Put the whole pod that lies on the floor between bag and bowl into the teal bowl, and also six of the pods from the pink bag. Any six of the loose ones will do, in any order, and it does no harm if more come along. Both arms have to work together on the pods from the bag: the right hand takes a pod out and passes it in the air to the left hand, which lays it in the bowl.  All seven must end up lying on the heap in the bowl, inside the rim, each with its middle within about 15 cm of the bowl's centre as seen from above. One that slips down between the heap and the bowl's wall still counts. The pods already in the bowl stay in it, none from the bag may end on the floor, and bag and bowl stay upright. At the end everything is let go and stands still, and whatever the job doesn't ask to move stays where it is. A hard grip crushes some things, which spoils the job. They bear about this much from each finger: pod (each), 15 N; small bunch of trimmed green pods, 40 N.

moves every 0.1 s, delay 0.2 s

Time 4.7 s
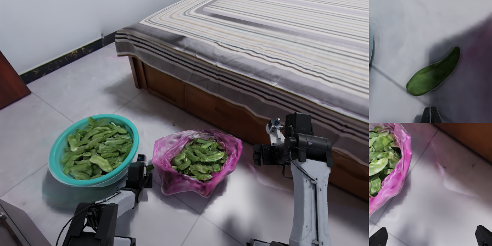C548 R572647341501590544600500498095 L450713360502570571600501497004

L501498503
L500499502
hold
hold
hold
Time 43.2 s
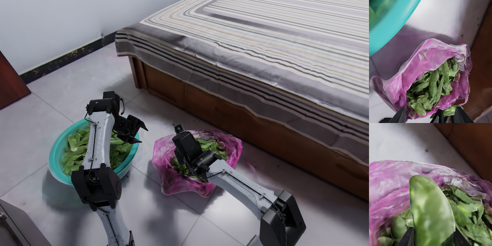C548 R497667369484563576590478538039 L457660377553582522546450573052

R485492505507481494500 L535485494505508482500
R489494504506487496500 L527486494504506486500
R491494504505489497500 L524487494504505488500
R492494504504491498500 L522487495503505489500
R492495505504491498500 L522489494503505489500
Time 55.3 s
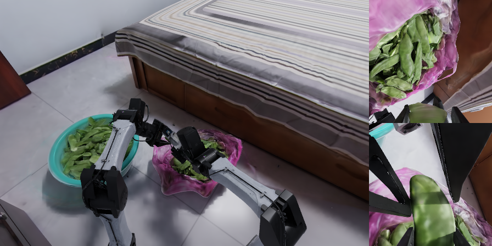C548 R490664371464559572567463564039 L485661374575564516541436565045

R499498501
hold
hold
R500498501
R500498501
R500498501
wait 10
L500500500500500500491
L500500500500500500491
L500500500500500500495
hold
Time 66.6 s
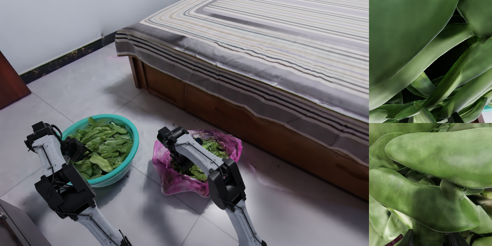C548 R501697362524596514565495424037 L388680372524584548420490559037

R498502501 L497488501504501504513
R498502501 L497488501504501504507
R498502501 L498489500503501504500
R498502501 L499490500503500503500
R498502501 L500493500
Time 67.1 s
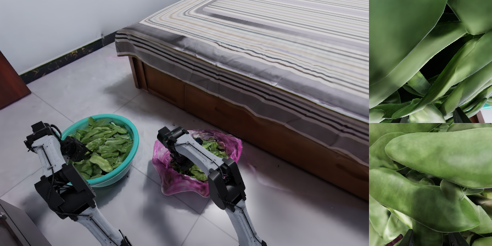C548 R501697362524596514565495424037 L387679372523584550420487559050

R498502501 L500498499
R498502501
R498502501 L499503500
R498502501
R498502501
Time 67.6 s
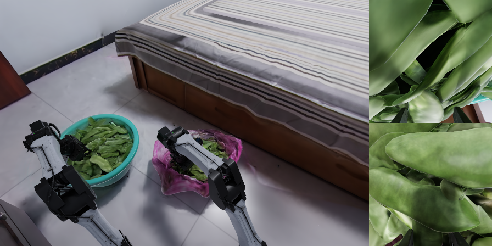C548 R501697362524596514565495425037 L387677372521583551421484559050

R498502501
R498502501
R498502501
R498502501499500502488
R498502501499500502488
R499502499499501502494
R501502497
R501502497
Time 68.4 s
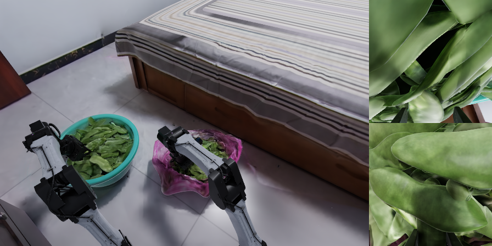C548 R500697363522596515565497424028 L387677372521583551421484559050

R501502497
R501502497
R501502497
R501502497
R501502497
R501502497
R501502497
R501502497
R501502497
R498500495495500503500 L500498500
R496498492493500506500 L499496499
R493496490490500508500 L499493498
R490494487489500509500 L500491497
R488492484488499509500 L501491496
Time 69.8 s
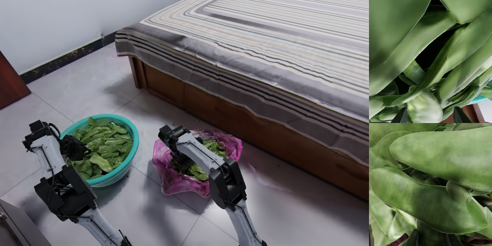C548 R500697363518598512565497424028 L387676373520583552421483559050

R487493484489499509500 L502492496
R488493485490499508500 L502492496
R489493487490499508500 L502492496
R490492489491499507500 L502493495
R491491491492499506500 L503493495
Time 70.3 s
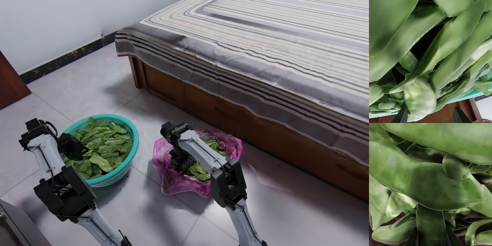C548 R497695359507600501565496424028 L386673372520583553420482558050

R494489492496499503500 L503493495
R496488494499500501500 L503492496
R497487495503500499500 L503494496
R497485496505500498500 L503496496
R498483498508500498500 L503497497
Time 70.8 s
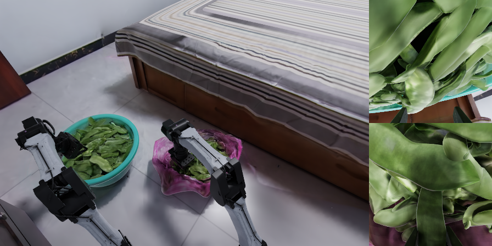C548 R495692357501600495565495425028 L386670371519583553420482558050

R498480499510500498500 L503497497
R498477499512500498500 L502496498
R499476500512500498500 L503497497
R499479501510501499500 L503497498
R499483502508501500500 L503498498
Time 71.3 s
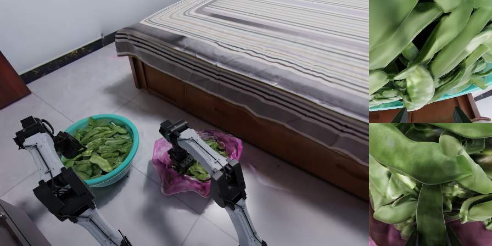C548 R495690357505600500566497425028 L385669371520583552420483558050

R499486501506501500500 L503498498
R499487501505501500500 L503498499
R499487500505500500500 L502499499
R499487500505500500500 L502499499
R499487500505500501500
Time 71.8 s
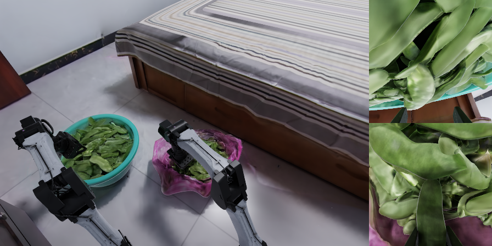C548 R495689357505600502565498424028 L386669370520583552420483558050

R499489500504500501500
R499494501
hold
R500504500
R499504500
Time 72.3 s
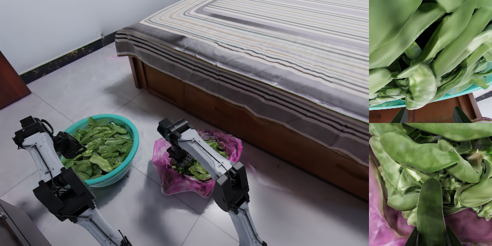C548 R495685357505600507565502424028 L386669370520583551421483559050

R499504500
R500504499
R500504499
R500504500
R500504499
R500503499
R500503499
R500503500
R500503500
R500503500
R500503500
R500502500
R500502500
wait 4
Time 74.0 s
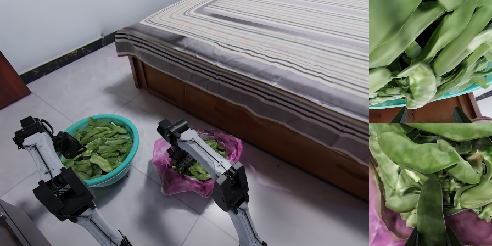C548 R495686357506600507565502424028 L386669370521583552421483559050

R496497503503493499500 L508498501501504500489
R493494506507486497500 L515496501503508501489
R490491508510480496500 L522494502505512502494
R489488511512477495500 L527493501506514502500
R490486513513476495500 L531488501508515503500
R492484514514476495500 L533482502510516504500
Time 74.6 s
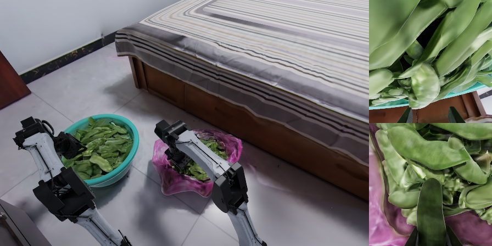C548 R492686357507599512576502435028 L389670370525582551425484564039

R492483515515475495500 L532479502511516505500
R492481514516475496500 L531480502511516505500
R492477513517474496500 L530483502510516504500
R492470514518474498500 L531485502510516504500
R491466515519474499500 L531486501509516504500
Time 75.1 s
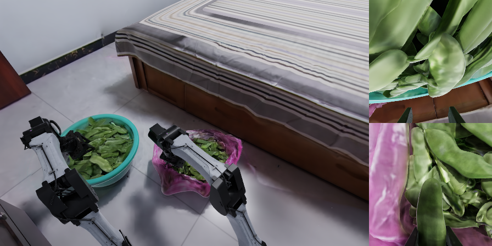C548 R489687360510597522590500457028 L398667370532579553436477573039

R490467515519474499500 L532486500509516504500
R490469515519474499500 L531484500510516504500
R488470515518474499500 L531485499510516504500
R488469515519474499500 L532486499509516503500
R487467516519474500500 L532487499509516503500
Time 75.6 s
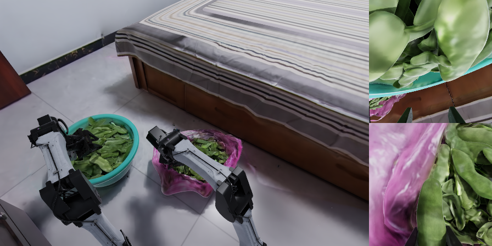C548 R487684362505592538600498491028 L408665372540575553452468582039

R487466515519474500500 L532487498509516503500
R486465515520474500500 L532488497509516503500
R485465515520474500500 L532487497509516503500
R485465515520474500500 L532487496509516503500
R484464515520474501500 L533487496508516503500
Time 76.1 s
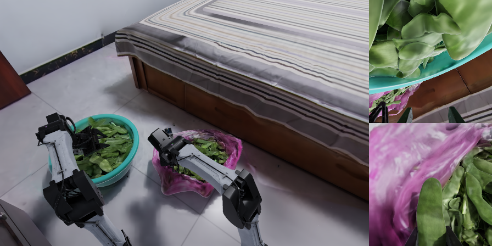C548 R485682365496587550597492522028 L417663373548572551468460586039

R484463514519474501500 L533488495508516502500
R483463514519474502500 L532488496508516502500
R482462514519474503500 L532487496509516502500
R482463513518473503500 L532487496509516502500
R484462513518473503500 L532486496509516502500
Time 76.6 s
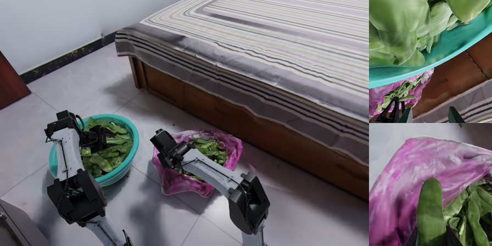C548 R481680367484580558585482549028 L426662373555569546485454587039

R484461514518473503500 L532486495509516502500
R484460513519473503500 L532485496510516502500
R483459512519473503500 L531485497510515502500
R483459511519473503500 L531484497510515502500
R483458511519473503500 L531483497511515502500
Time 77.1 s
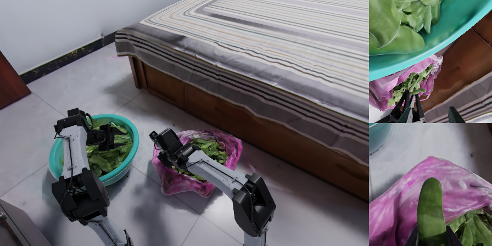C548 R477678370470575559565471570028 L436661374562567540501448585039

R483458511519472503500 L530482498511516502500
R483458510518473504500 L528482498511515502500
R484459509517476504500 L526483498510513501500
R485461507516479505500 L522488498507511500500
R486463506513484506500 L516491498505508500500
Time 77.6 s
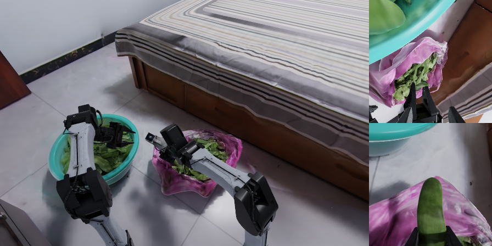C548 R475675373457570557544461581028 L445658374567565536515441579039

R487463507512487506500 L514491499505507500500
R488464508512488506500 L513494499505507500500
R488463509512488506500 L515494499504507500500
R488465510511488506500 L515494500504508500500
R488466510511488506500 L515494500504508500500
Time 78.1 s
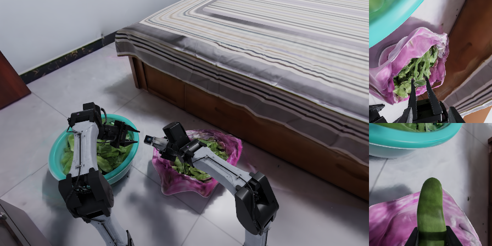C548 R472672373449567554528454584028 L450656373569564533523437574039

R489470509510490506500 L513495500504506499500
R491475507508493506500 L510496499503504499500
R492476507507495506500 L508496499502503499500
R492476507506496506500 L506496499502503499500
R493476508506497506500 L506496499502502499500
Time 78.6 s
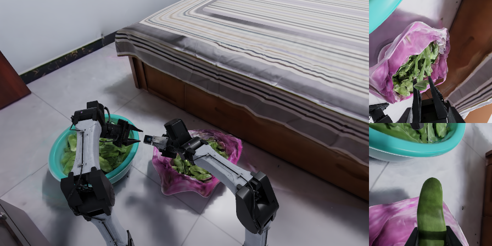C548 R471670374444565552520450584028 L452656374571564531526436572039

R493476508506498507500 L506497499502502499500
R495478507505498506500 L506497499
R496485504504499504500 L504497499
R497489501502499503500 L502498499
R499494500 L500499498
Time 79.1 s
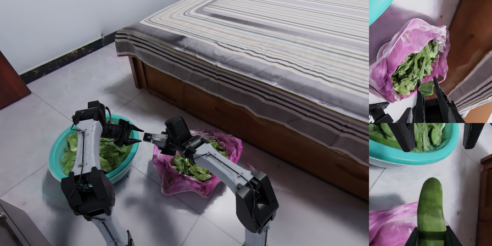C548 R469665376441560553521448583028 L454655373572563530527435571039

R500497499 L500499498
R501498499
R501498500
R501498500 L500498499
R501498500 L500498499
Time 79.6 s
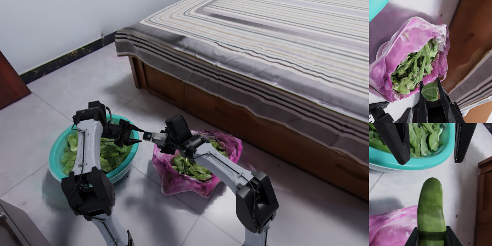C548 R469665376439559553521447583028 L454656373572562530527435571039

R501498500 L500498499
R501498500
hold
hold
hold
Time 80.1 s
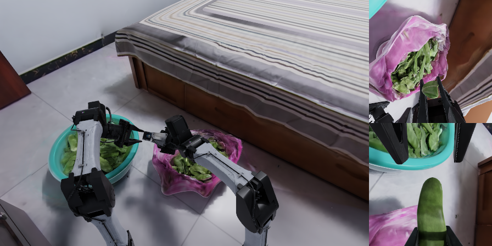C548 R469664376439559553521447582028 L454655373572562530527435571039

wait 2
L509505501501498503500
L516508502502497506500
L517507503502497506500
L513504508503496507500
L506506511503495506500
L504510510501494506500
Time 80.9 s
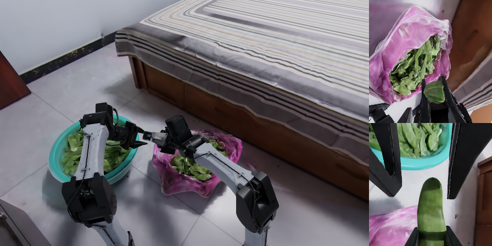C548 R469664376439559553521447582028 L461656371571563530529434569039

L501509509501495505500
L502507509501496505500
L501506509502497504500
L502506508501497503500
L503507507501498503500
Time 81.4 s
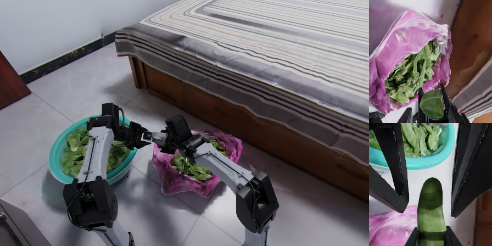C548 R469664376439559553521447582028 L463659373568565534529434570039

L502506507501498503500
L500504506501498503500
L498502505501498503500
L497501504501498503500
L497501504501498503500
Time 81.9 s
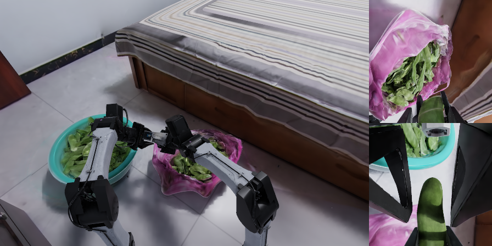C548 R469664376439559553521447582028 L465661375568565534529434569039

L497501503500498503500
L497502503500498503500
L497501502
L498500502
L499499501
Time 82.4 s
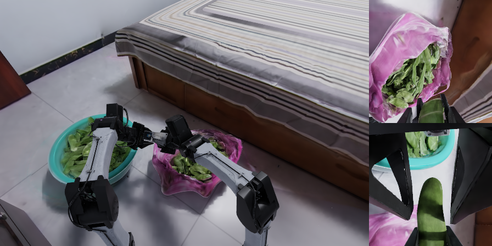C548 R469664376439559553521447582028 L465662375566567535529435570039

L499499501
hold
hold
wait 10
L501499500501500500484
L501500500500500500484
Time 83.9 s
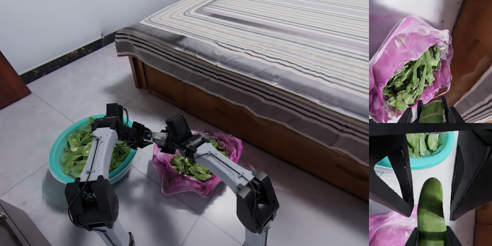C548 R469664376439559553521447582028 L464662375565567535529435570039

L501500500500500500491
hold
hold
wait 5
R500501500500500500517
R500501500500500500517
